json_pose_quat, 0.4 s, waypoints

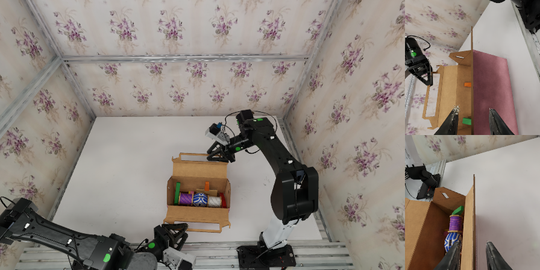R 303 -96 240, -7 86 -51, 97 -5 -22, 31. L 42 -6 197, 58 -74 -34, -47 4 -88, 36. Camera -141 -57 885, 65 -1 -76, -1 -100 1
{"right": {"position": [0.303, -0.096, 0.240], "rotation": [0.405, -0.667, -0.558, -0.283], "gripper": 0.031}, "left": {"position": [0.042, -0.006, 0.197], "rotation": [0.089, -0.400, 0.715, -0.567], "gripper": 0.036}}

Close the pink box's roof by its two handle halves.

{"right": {"position": [0.304, -0.087, 0.235], "rotation": [0.403, -0.667, -0.558, -0.287], "gripper": 0.032}, "left": {"position": [0.048, -0.018, 0.195], "rotation": [0.078, -0.397, 0.714, -0.571]}}
